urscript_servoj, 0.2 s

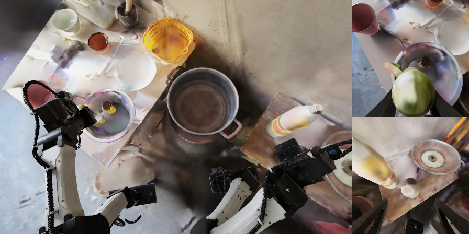R joints -59 34 44 -55 14 7, 67 -422 207, 14 -72 -68, -96 -27 9, 93. L joints 17 83 67 -40 1 1, 361 336 177, 54 15 -83, 27 -96 0, 52. Camera 131 -33 826, 23 1 -97, -16 -99 -5
servoj([-1.0281, 0.5932, 0.7693, -0.9630, 0.2503, 0.1247]) # right
rq_move(1) # right
servoj([0.2899, 1.4522, 1.1759, -0.7034, 0.0141, 0.0181]) # left
rq_move(113) # left

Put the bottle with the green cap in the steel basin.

rq_move(0) # right
servoj([0.2898, 1.4360, 1.1720, -0.6692, 0.0143, 0.0180]) # left
rq_move(224) # left
